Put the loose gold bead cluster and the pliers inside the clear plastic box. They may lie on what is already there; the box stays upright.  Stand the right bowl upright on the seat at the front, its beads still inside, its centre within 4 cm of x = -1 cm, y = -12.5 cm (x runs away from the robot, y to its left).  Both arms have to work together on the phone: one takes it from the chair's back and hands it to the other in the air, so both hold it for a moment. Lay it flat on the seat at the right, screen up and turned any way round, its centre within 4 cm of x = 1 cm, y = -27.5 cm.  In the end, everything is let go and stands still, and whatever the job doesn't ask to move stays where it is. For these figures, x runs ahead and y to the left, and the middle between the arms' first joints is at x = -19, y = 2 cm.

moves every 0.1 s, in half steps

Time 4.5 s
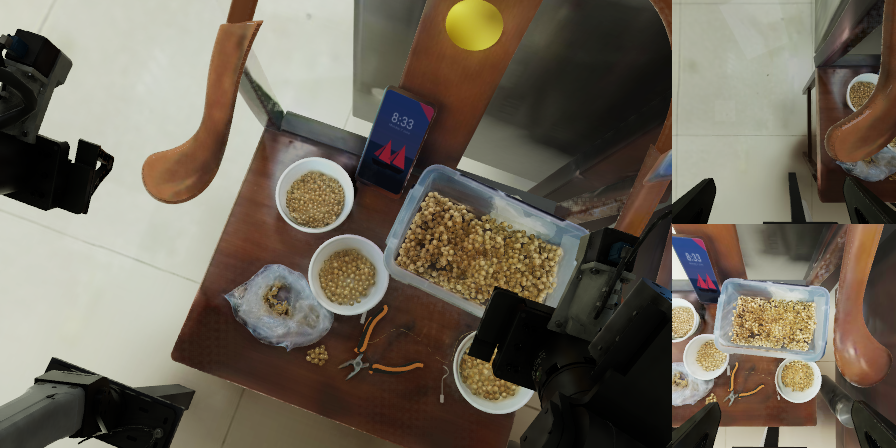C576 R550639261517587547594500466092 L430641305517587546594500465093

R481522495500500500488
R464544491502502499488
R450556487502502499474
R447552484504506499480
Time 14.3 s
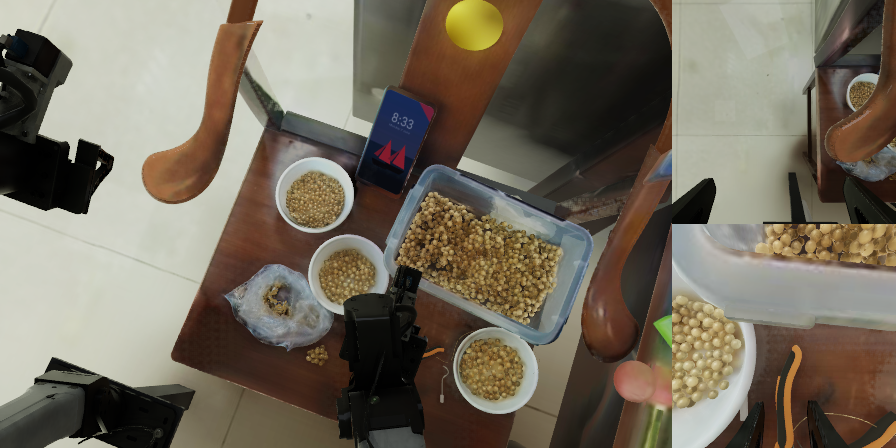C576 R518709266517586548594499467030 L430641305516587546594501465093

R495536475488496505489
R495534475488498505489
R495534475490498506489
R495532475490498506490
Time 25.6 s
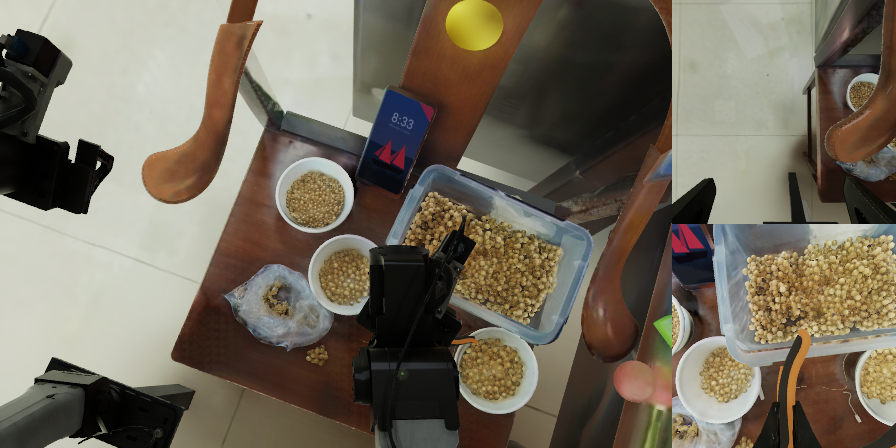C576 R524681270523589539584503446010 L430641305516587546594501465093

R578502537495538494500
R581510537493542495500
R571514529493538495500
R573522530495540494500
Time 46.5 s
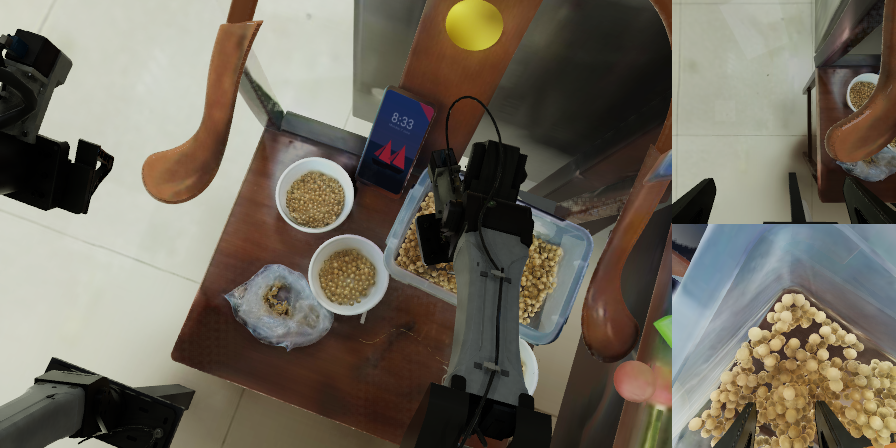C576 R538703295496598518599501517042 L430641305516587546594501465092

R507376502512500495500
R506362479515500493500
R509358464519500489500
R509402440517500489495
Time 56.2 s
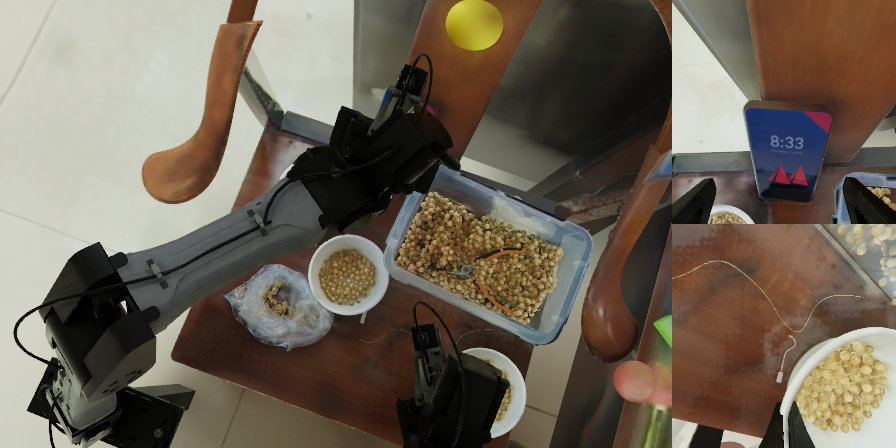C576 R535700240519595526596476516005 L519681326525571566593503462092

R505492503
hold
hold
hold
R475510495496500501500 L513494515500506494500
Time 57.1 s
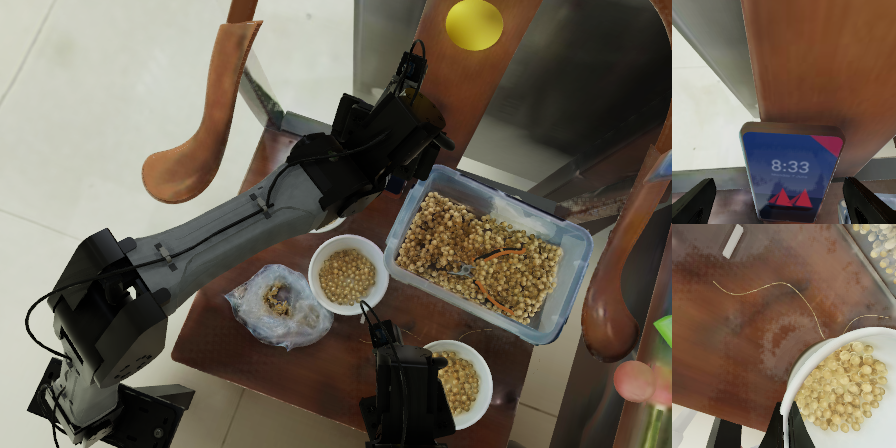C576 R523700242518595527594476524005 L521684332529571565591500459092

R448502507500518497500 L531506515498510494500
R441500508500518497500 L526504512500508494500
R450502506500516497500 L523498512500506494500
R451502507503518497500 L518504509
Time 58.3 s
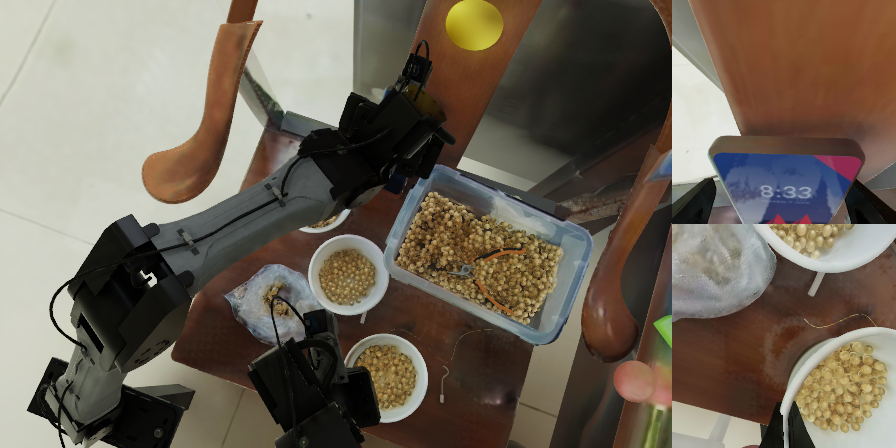C576 R503703245520594527595475517005 L523690334530572562590500457092

R511532485495502494500 L514486504
R509526492498500494500 L508494501
R506522498499500496500
R508522494498500494500
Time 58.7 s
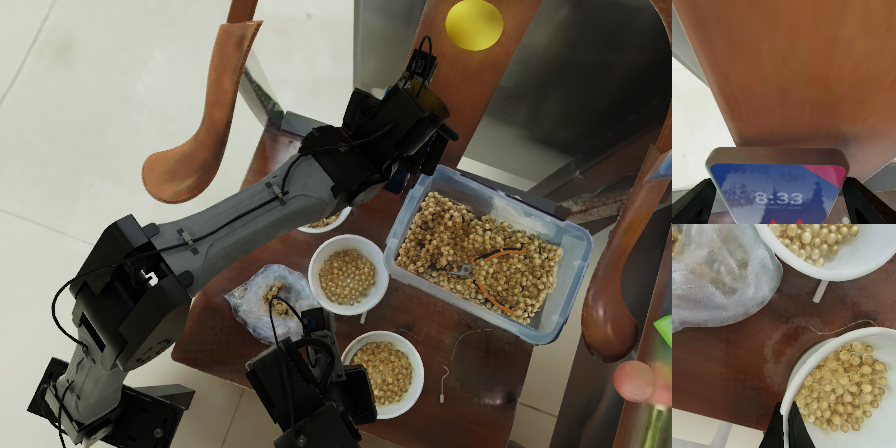C576 R502703246519594529596476516005 L525688335532571562590499456092

R511522488498500494500
R512522487495500494500
R513522484495500494500
R513522484495500494500
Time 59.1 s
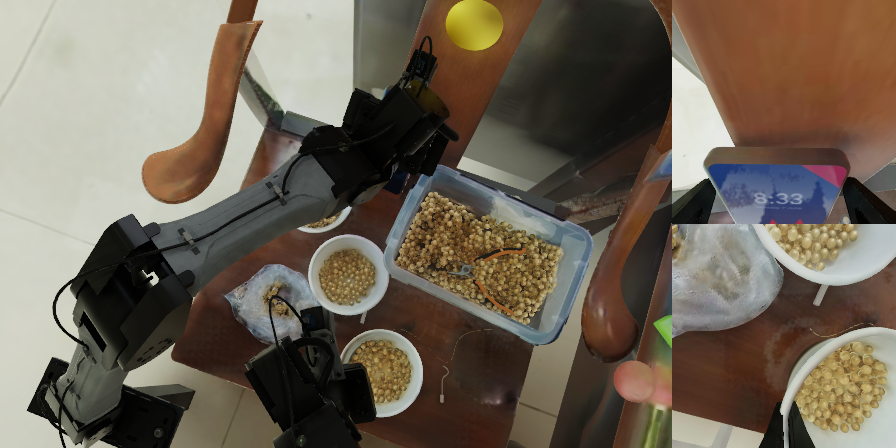C576 R502704246519594529596476516005 L525688335532572562590499455092

R513522484494500492500
R511518488495500494500
R506512492496500495523
R505506496499500498523
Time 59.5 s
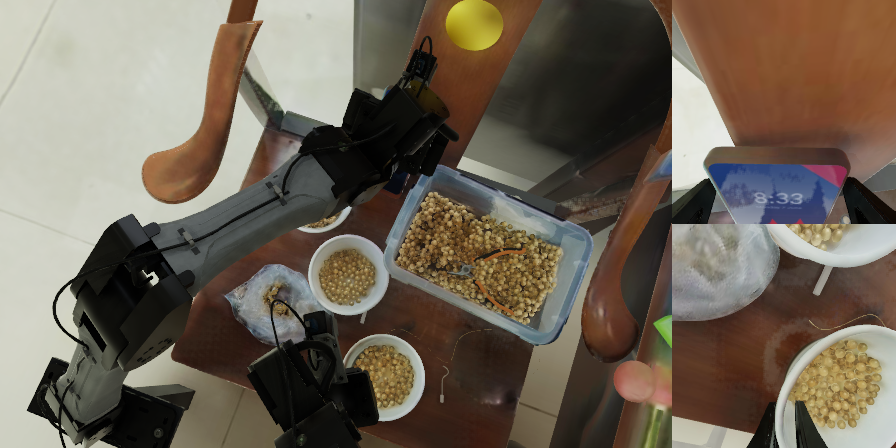C576 R503706245521594527595474517020 L525688335532572562590499455092

R503504497499500498513
hold
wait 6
L498498501500500500492
L498498501500500500492
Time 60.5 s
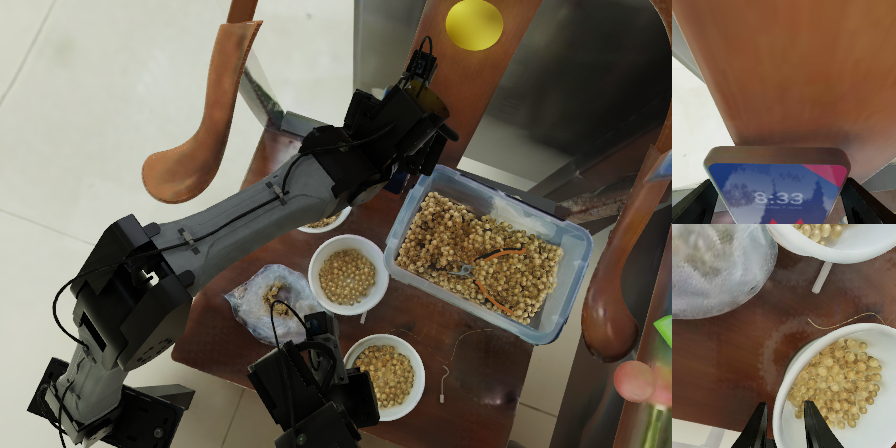C576 R503706244522594527595473517027 L525688335532572562590499455087

L500498500500500500484
L500498500500500500484
L500500500499500498484
L500498500500500497484
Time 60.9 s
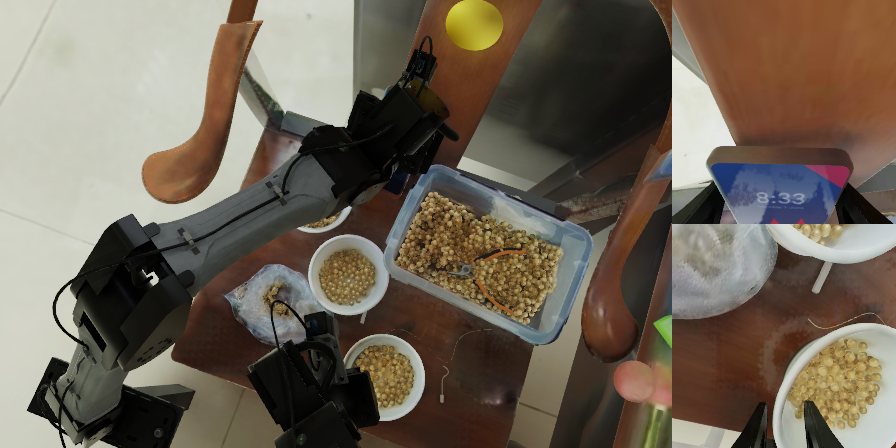C576 R503706244522594527595473517027 L524688335531572562590499456077

L502500499499500498492
L502500499499500498492
R492480506504500505500 L495466507502500496492
R485458513508500506500 L491432511506500495490
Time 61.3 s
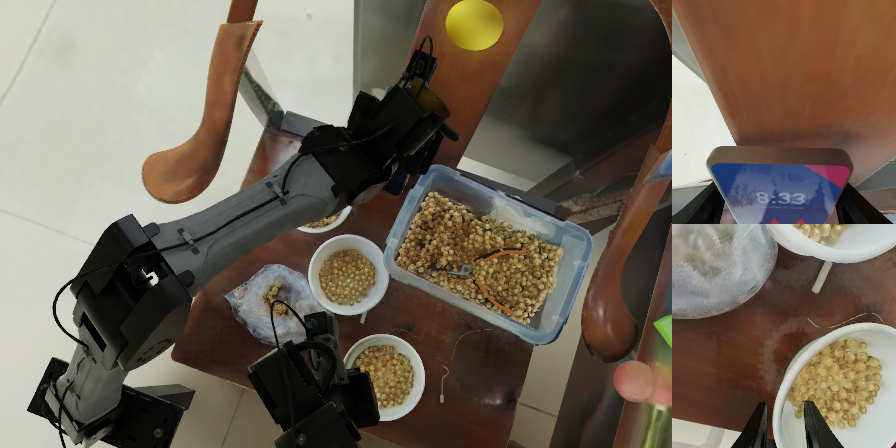C576 R504706244522594526595473517027 L524689334531573561589500455077

R481434508508500506500 L480412517512500493490
R475410511512500508500 L472394526519498489490
R478424511512502508500 L473386528521498488490
R485448510509502508500 L478388524522498486490
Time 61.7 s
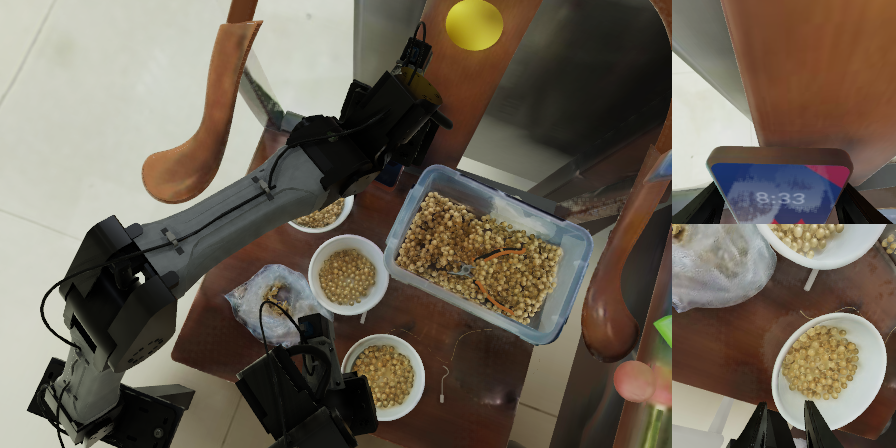C576 R502698243522594526595473518027 L522682337532571563589500455077

R491466505507502505500 L486404517518498487490
R491470505505502503500 L489420515517498489490
R490468506507502505500 L487426516515496490490
R489468509507502505500 L487422516515496490490
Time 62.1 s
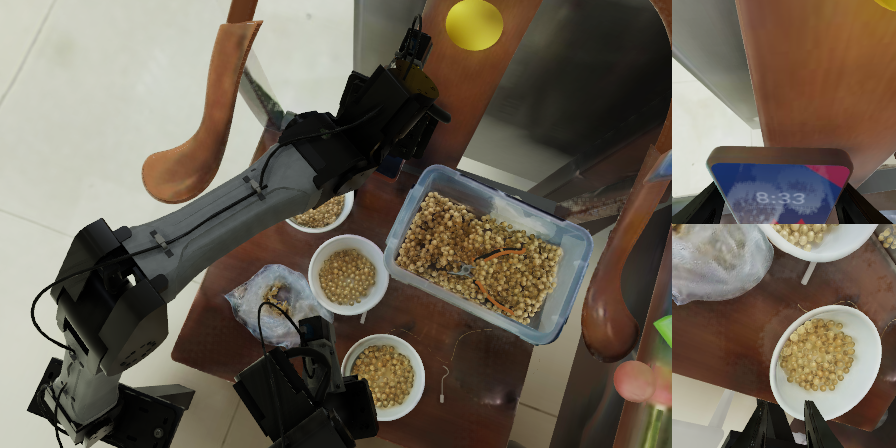C576 R503697242523594525595472518027 L522679338534568565589500454077

R491470508507500505500 L486418517515496490490
R491472508507500505500 L487412519517496489490
R491472508507500505500 L489412517517496489490
R488472510508500506500 L489414515517496489490
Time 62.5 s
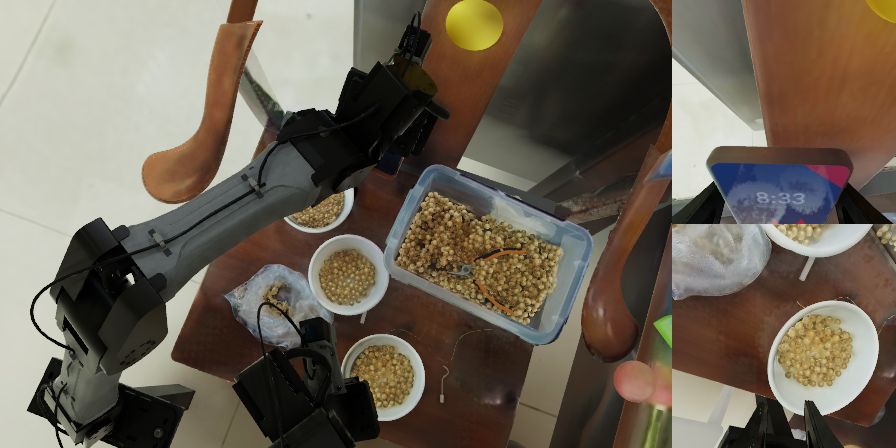C576 R503696241524594524594472518027 L522678338534568565589500454077

R488474510509500505500 L489418512515496487490
R489474512509500505500 L489418512514496488490
R489476512509502505500 L489420512514496488490
R493480511507502505500 L489422512514496488490
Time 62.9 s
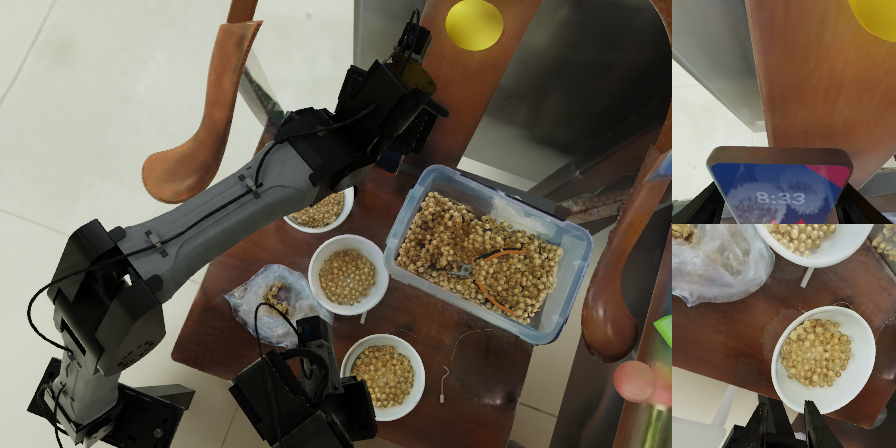C576 R502694242522594526595473517027 L521676339535566566589500454077

R497488505 L489430512512496490490
R500494503 L492450509510496494490
L497480505506498498490
L498506501
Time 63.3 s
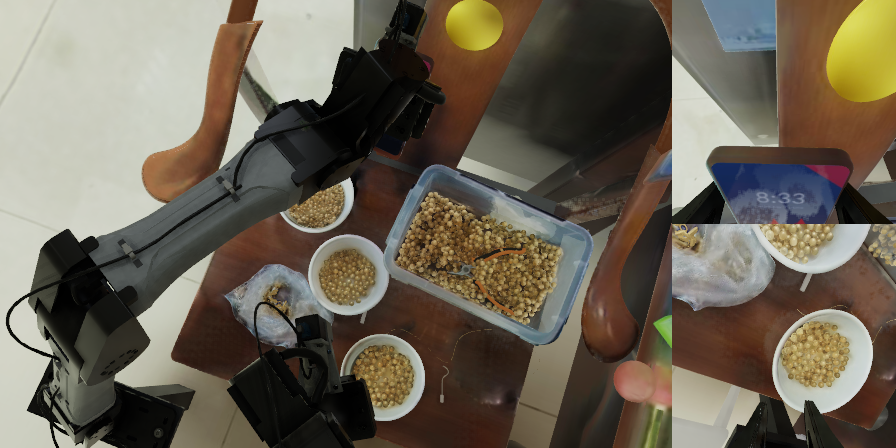C576 R501693242521594527595474517027 L520666340537560571589498455077

L500518500
L500518497
L500518497
L500518497
L500518497
L500518497
L500518497
L500518497
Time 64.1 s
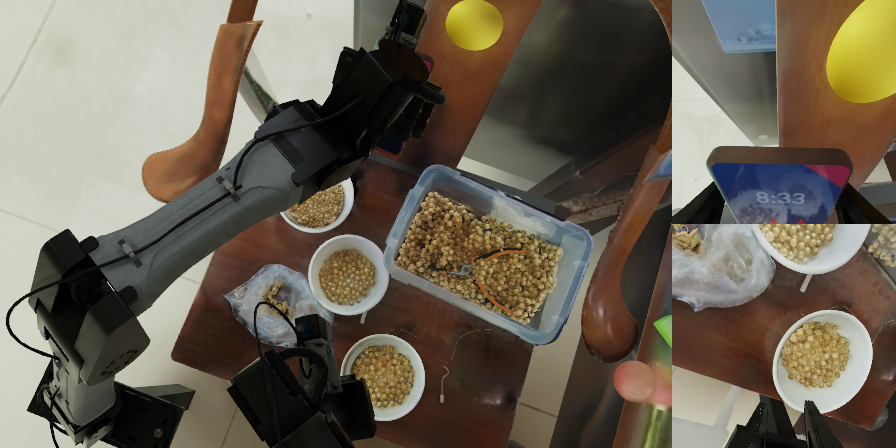C576 R501693242521594527595474517027 L520666340537560571589498455077

L500516497
L502512499
L502510499
L502508499
L502508499
L502508499
L502508499
L502508499
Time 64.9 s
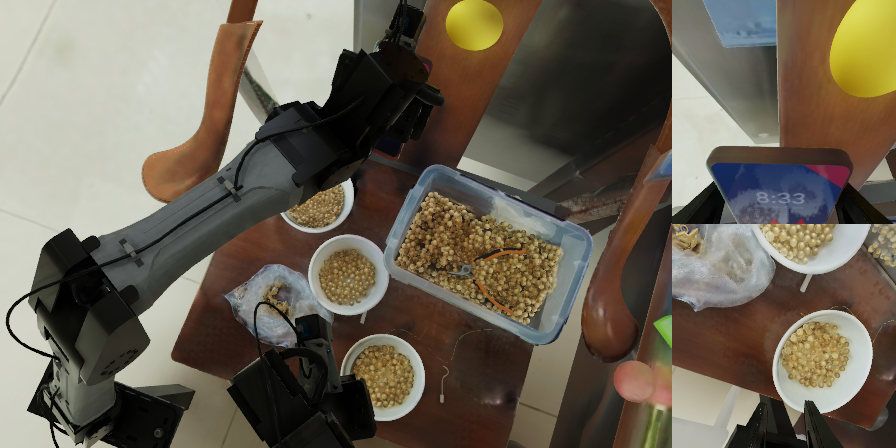C576 R501693242521594527595474517027 L520667340536561571589499455077

L503506500
L501504502
hold
hold
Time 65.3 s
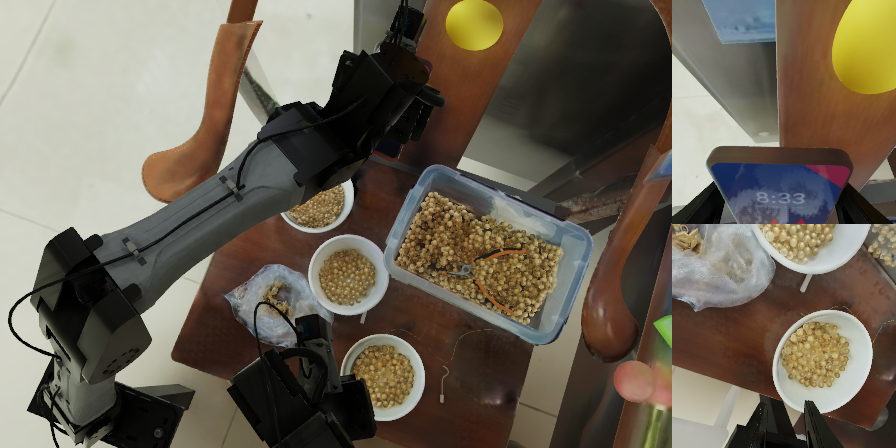C576 R501693242521594527595474517027 L520668340536561570589499455077

hold
hold
R523502509503500497514 L494478487490500501490
R547504518507502496514 L488458473481500503490
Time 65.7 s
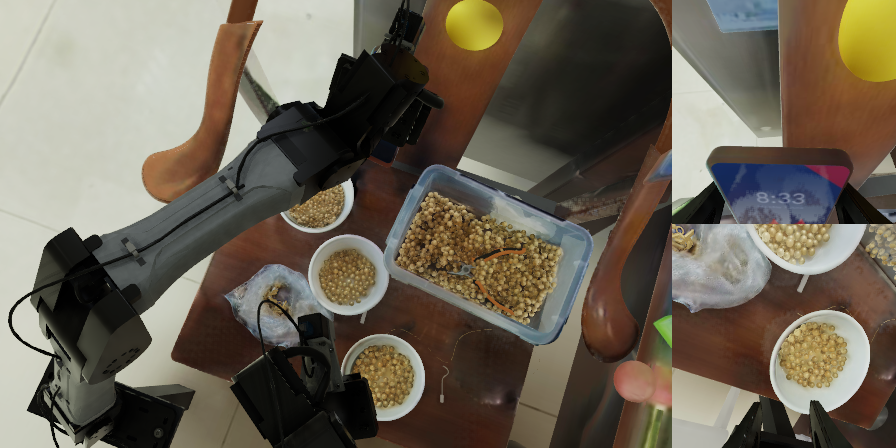C576 R503692244521594528596474514038 L518670338532567567589502455077

R562498534513500497530 L490430466475500498490
R571498537515496496524 L501406467474500491490
R567502530509494492512 L504412468476500487490
R566502526514492491529 L512434458473496486490
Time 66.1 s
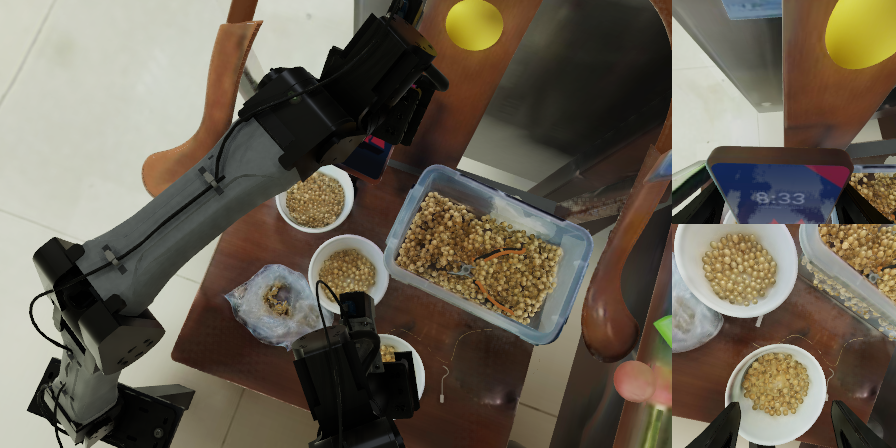C576 R514688253522589540596473505072 L515659332529578556589499455077

R564500527516492491528 L513456447467494486490
R554502517513490494513 L517468452472494485490
R538504505513490494500 L531486440473492483490
R527504495515490493500 L539504425470490483490
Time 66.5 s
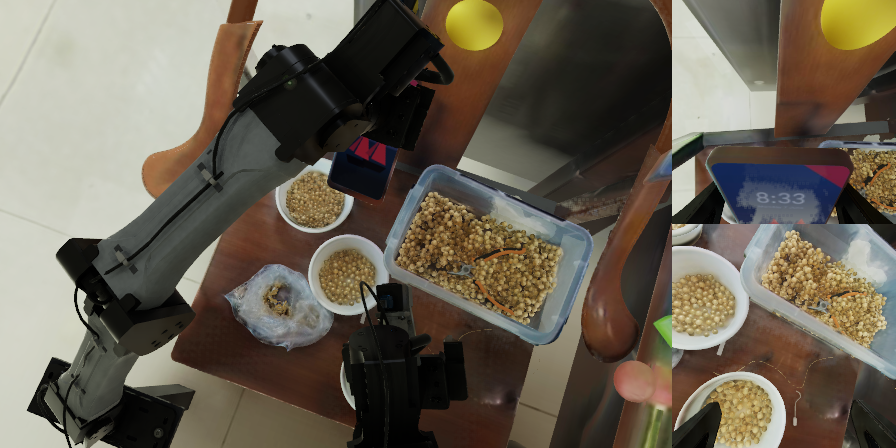C576 R524683257527580553595468499092 L515657325528585545591491460077

R519506492515492496500 L542512423470490486490
R515506487516494494500 L541522421470488486490
R511510483516496494500 L541526424470486486490
R509510479516496494500 L535530424468486487490
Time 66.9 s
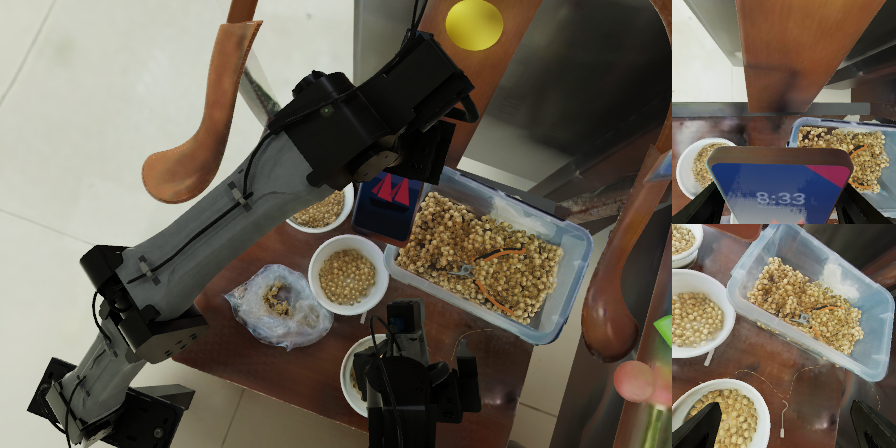C576 R527679256529571564594466495092 L521663314529590534592484466077

R508504485515498496500 L531528419468486487490
R509498489513500494500 L531530419468484487490
R510494494513502494500 L529522416468484487490
R509508495506502495500 L530510415470484486490
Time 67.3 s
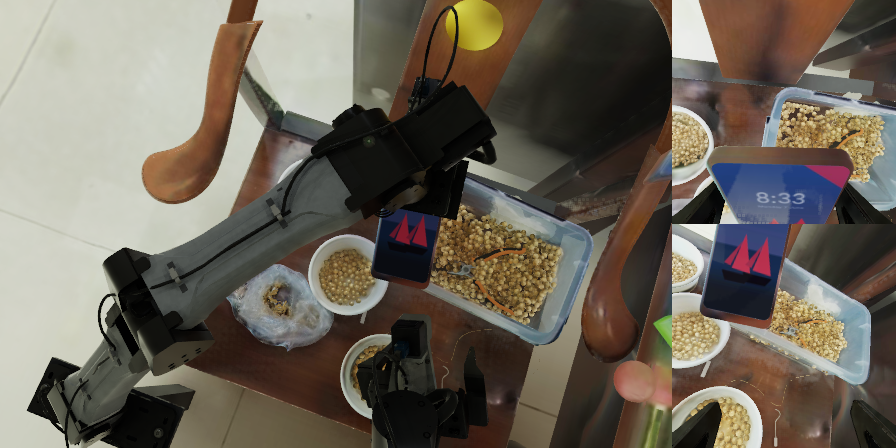C576 R528674255531561573593465490092 L526674303526594522594480474077

R506518495 L530504420472486485490
R505526496 L523500428473486486490
R503526497494500500500 L518494438477488488490
R503528497494500500500 L513484450483490489490
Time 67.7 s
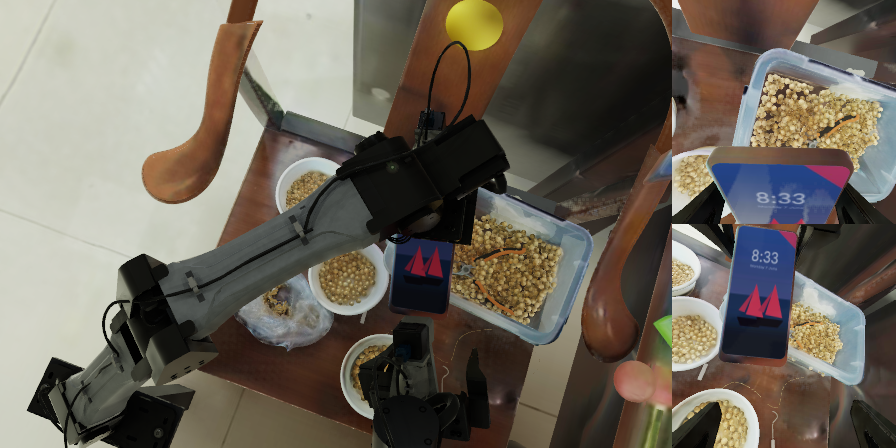C576 R529674255532560573593464489092 L530680295527595514595476482077

R500528497494498500500 L512480456484492487490
R500522497 L511480457485494489490
R499510498 L509476458485494489490
R496504501 L509474461488496489490
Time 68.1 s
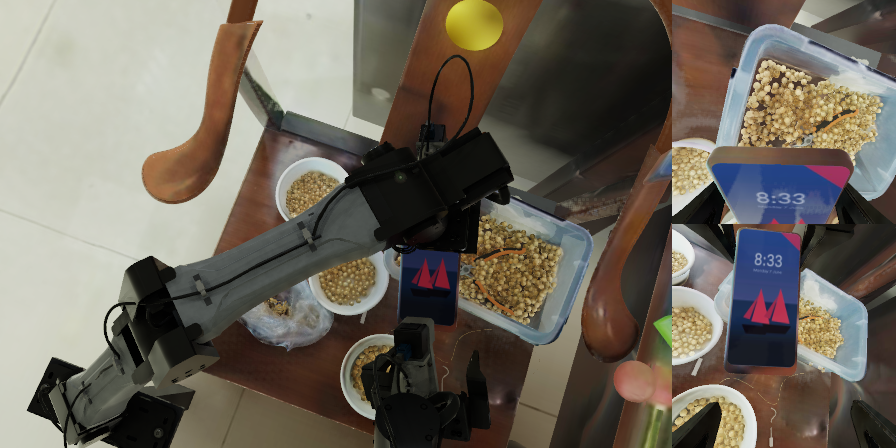C576 R530676254533561572592462490092 L532683292528596510596474486077

R494502502 L508474462488496489490
R496502501 L508474462489496491490
R496502501 L506470464489496491490
L507468465489496491490
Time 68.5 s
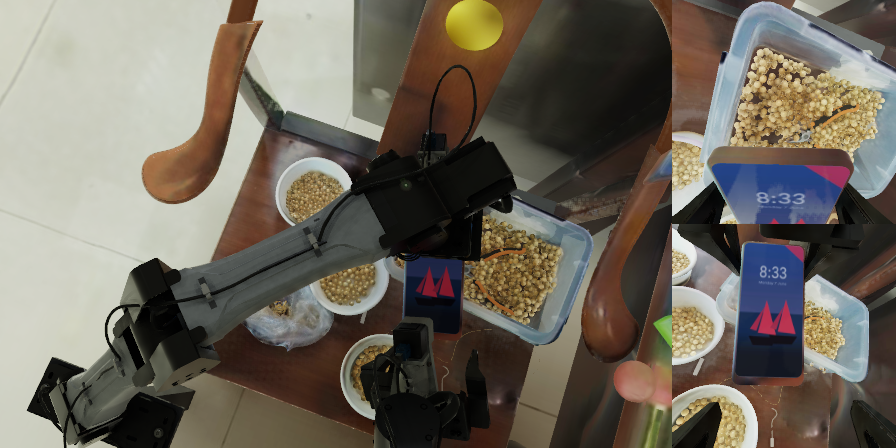C576 R529676254532561572592463490092 L533684289528596507596473489077

L506468469491498489490
L502468475492498491490
L501466476492500491490
L499464477494500492490
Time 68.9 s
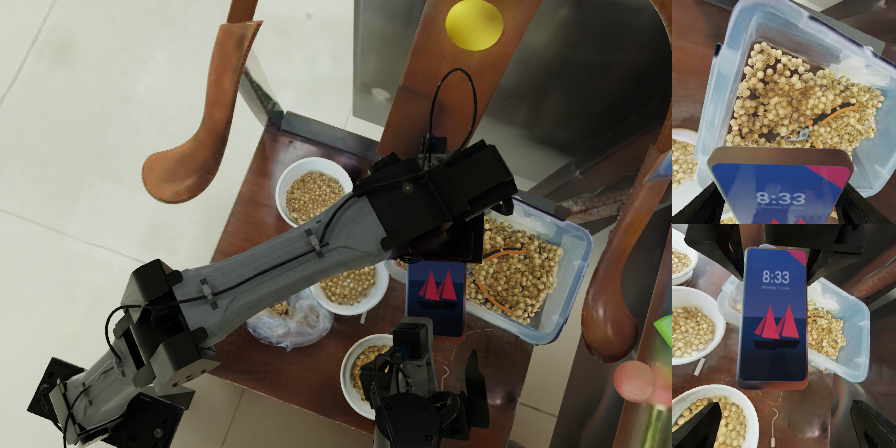C576 R529676254532562572592463491092 L533685289528596506596472490077

L500464479494500492490
L500464479495500491490
L500464482495500491490
L501470486498500494490
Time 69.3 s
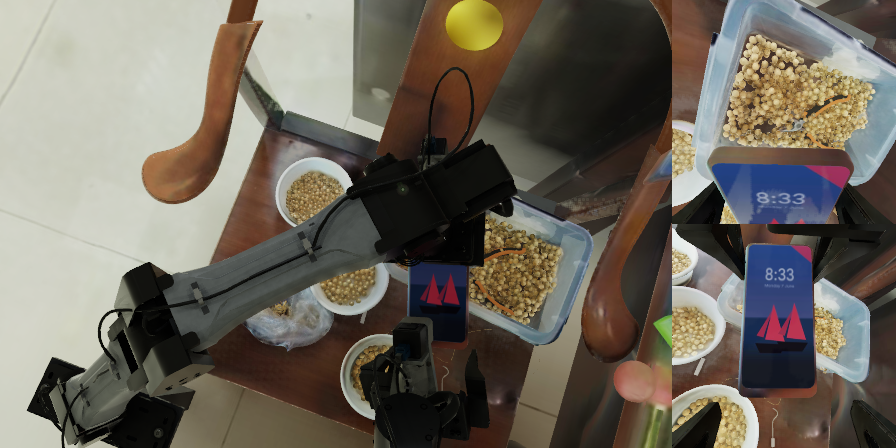C576 R529676254532562572592463491092 L533681287531595504595469490077

L499486493
hold
L503502503
L503502503
L503502503
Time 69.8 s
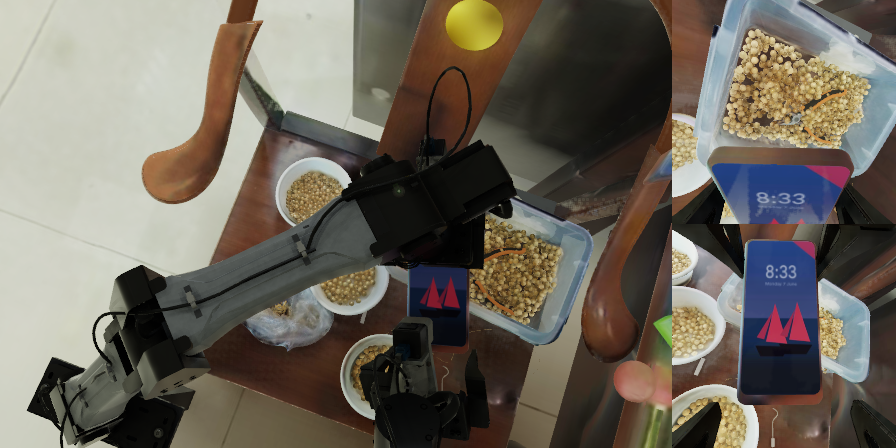C576 R529676254532562572592463491092 L533680286532595504595469490077

L503502503
L503502503
L503504503
L503504503
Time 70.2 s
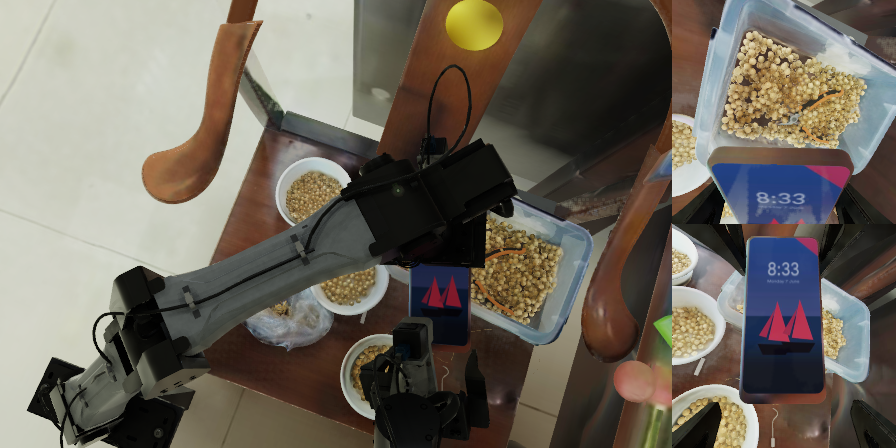C576 R529676254532562572592463491092 L533679286533594504594468490077

L501508502
L498512501
L500512500
L500512500
R504510517497502503500 L498512501
R507518530 L498510501
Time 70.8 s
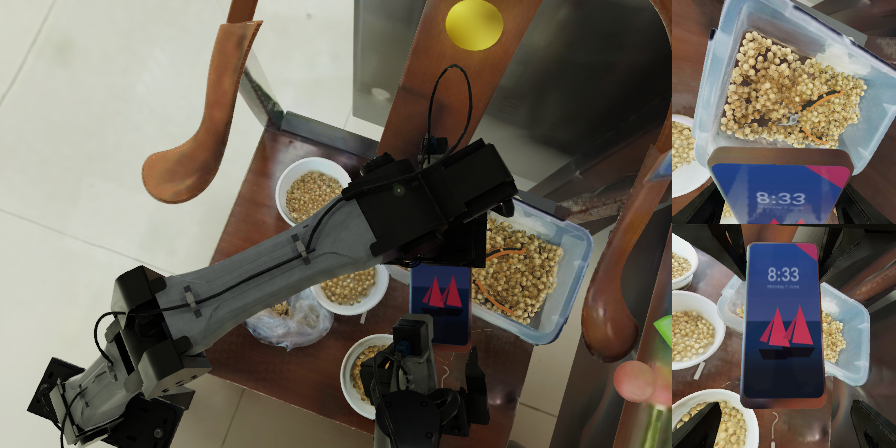C576 R529676256532561573593463490092 L533679286532595504594468490077

R509526532493500504500 L498506501
R508528522493498504500 L498506501
R505524519 L500504500
R504522515
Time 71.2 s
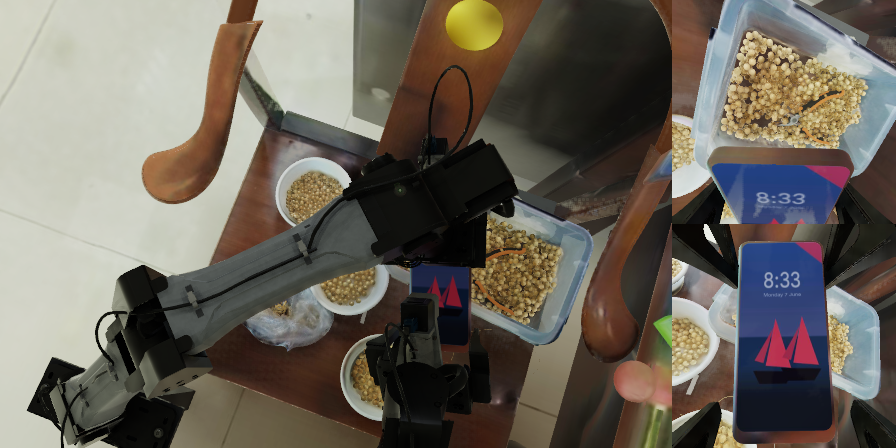C576 R531680261532563571593465489092 L533680286532595504594469490077

R505520512
R505516509
R503514510499498498500
R505512512
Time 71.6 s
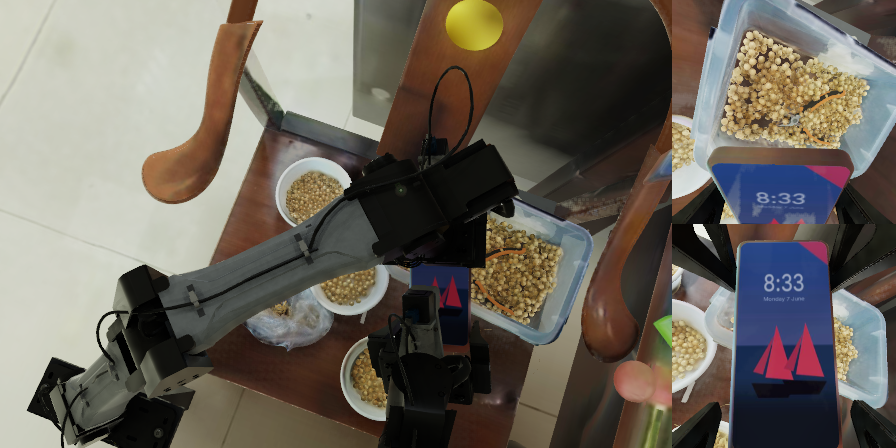C576 R532682263531563571593465490092 L533680286532595504594469490077

R506510510500498497500
R505508506
R503506500
R502506499
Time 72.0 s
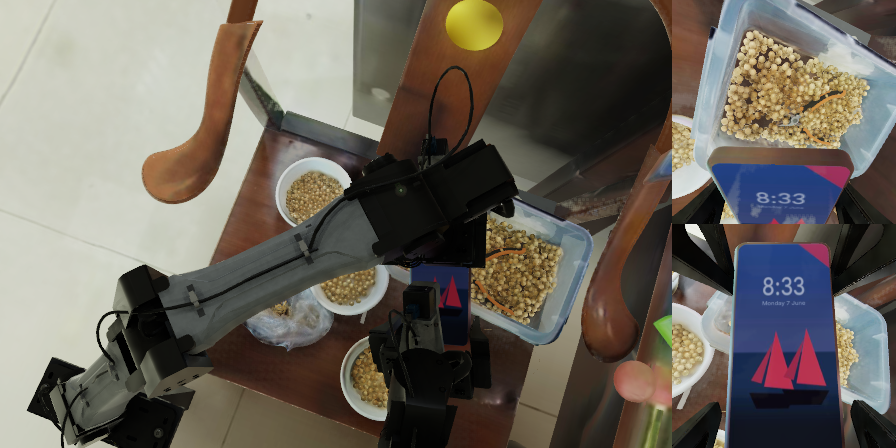C576 R532682264531562572593465490092 L533680286532595504595469490077

R502504499
R502504499
R502504499
R502504499498500501492
R502502499498500501492
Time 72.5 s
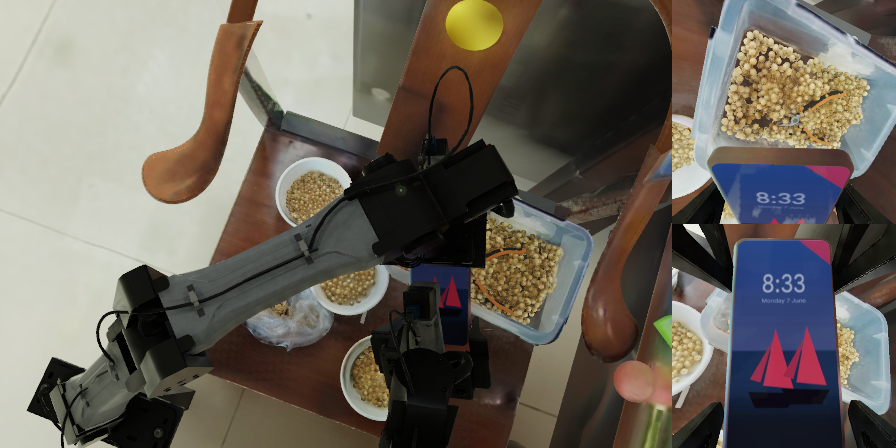C576 R532683264531562572593465490086 L533680286532595504595469490077

R500500500500500500484
R500500500500500500484
R500498500500500500484
R501498502500500500484
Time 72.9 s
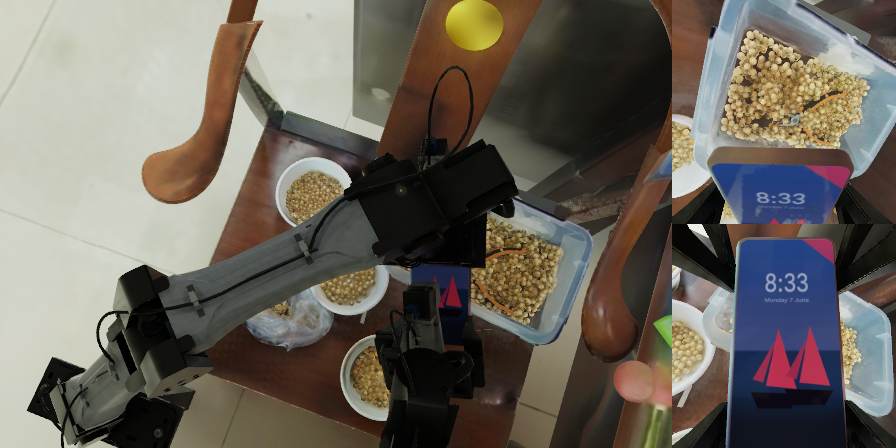C576 R532683264530563572593465491077 L533680286532595504595469491077

R503498500500500500492
R503498500499500498492
R503498500502502499492
hold
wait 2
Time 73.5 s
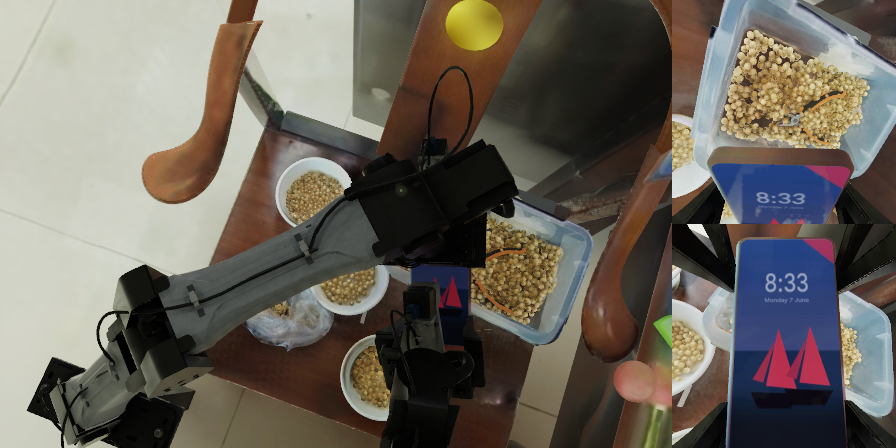C576 R532683264530563572593465491077 L533680286532595504595469491077

R500498500500500500514
R500498500500500500511
R500498500500500500507
hold
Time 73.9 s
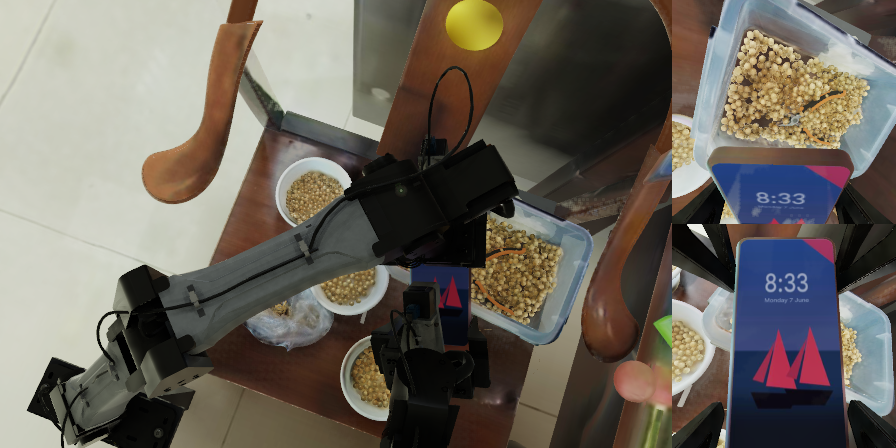C576 R532683264530563572593465491088 L533680286532595504595469491077

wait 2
R503504500
R506510500
R504510499
R500514497
R497512497
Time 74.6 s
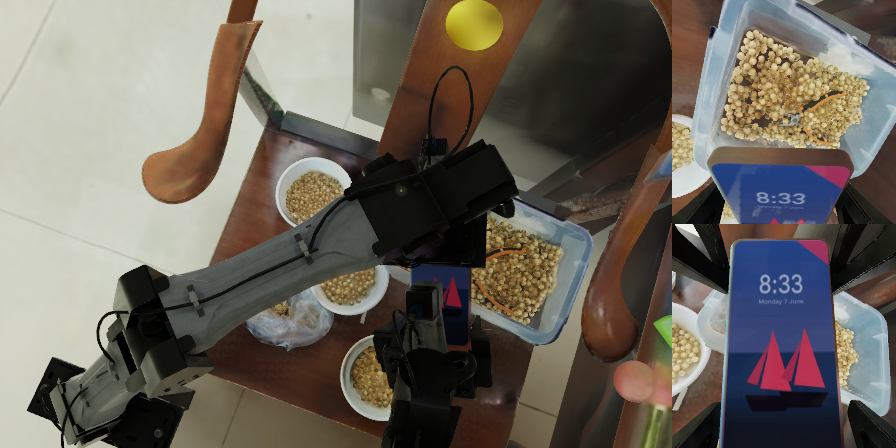C576 R533683265531562572593465490088 L533680286532595504595469491077

R497512497
R497510497
R497510497
R499508498498498501492
R499506498500500500492
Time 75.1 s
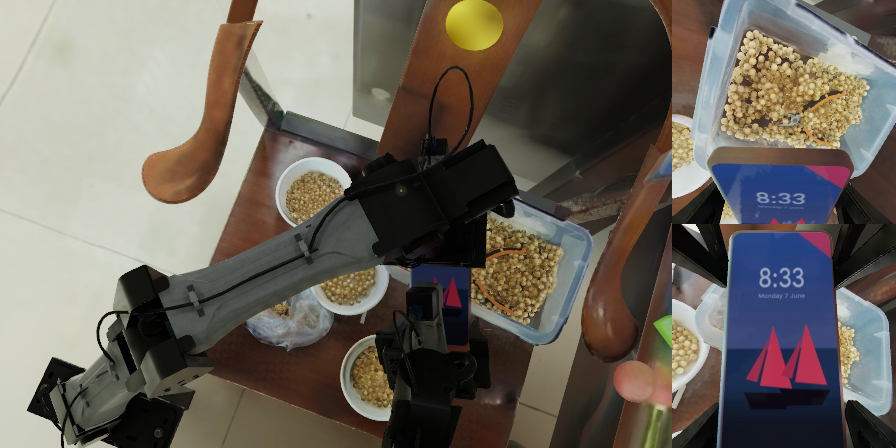C576 R533684264531562572593465490082 L533680286532595504595469491077

R497504500500500500484
R498502501500500500484
R500498500500500500484
R500498500500500500492
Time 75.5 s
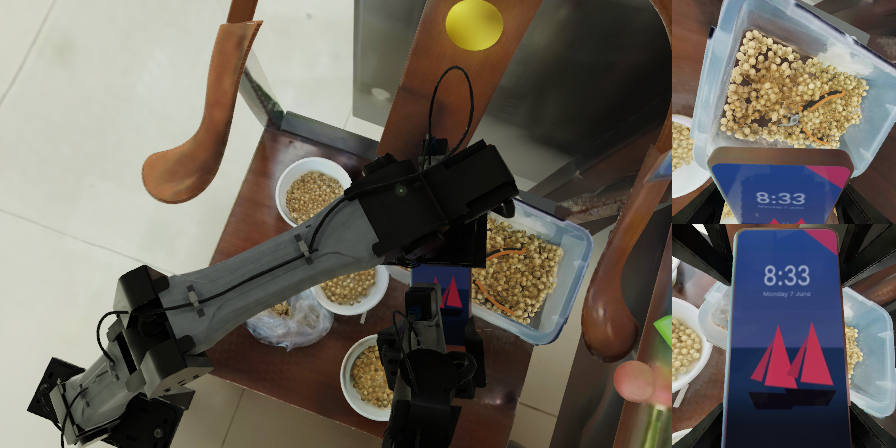C576 R533685264530563572593465491077 L533680286532595504594469491077

R500498500500500500492
R500498500500500500492
hold
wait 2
L498502501500500500516
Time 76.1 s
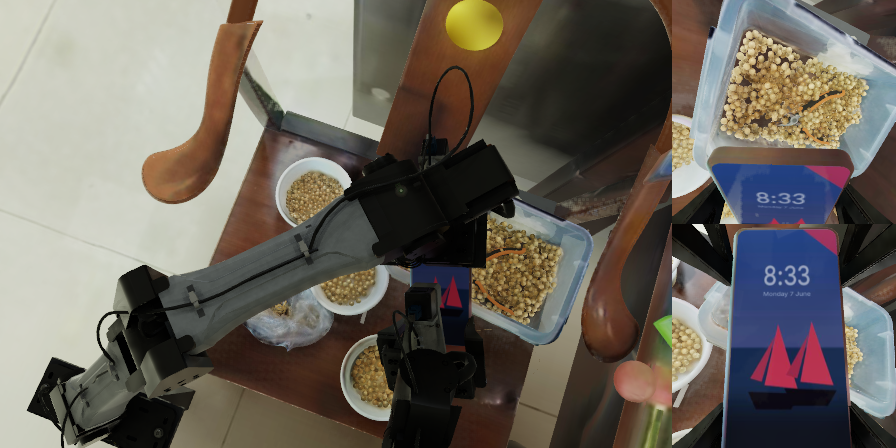C576 R533685264530563572593465491077 L533680286532595504594469491077

L498502501500500500516
L497502500500500500510
R501492504
R501492504
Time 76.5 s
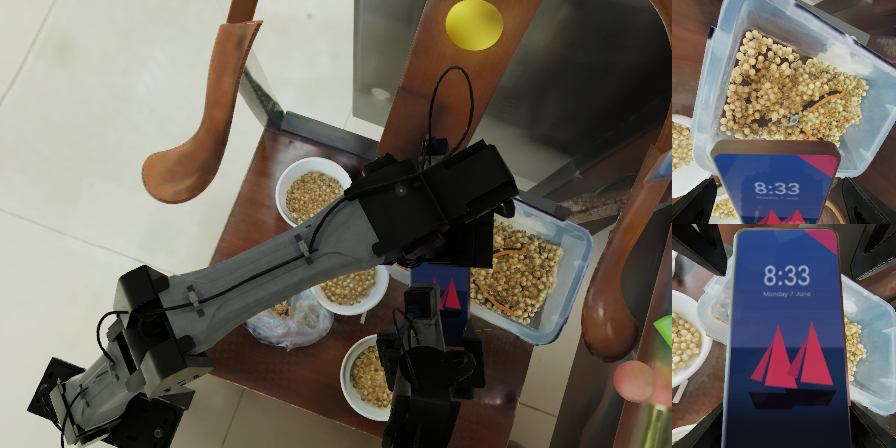C576 R533686264530565570593465492077 L534680286532595504594468491091

R501492504
R501492504 L494472500502500496500
R500494503 L490442501502500493500
R500494503 L491440502502500493500
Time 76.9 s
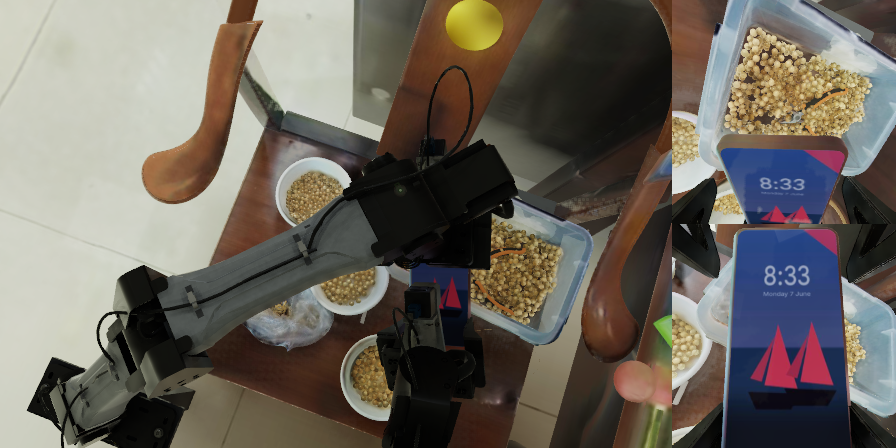C576 R533686264530564570593465492077 L533678285531595503595469490091

R500494503 L473432512504500492500
R500496503 L448438515500500497500
R500496500 L449450517
R503478485498502504490 L440464532
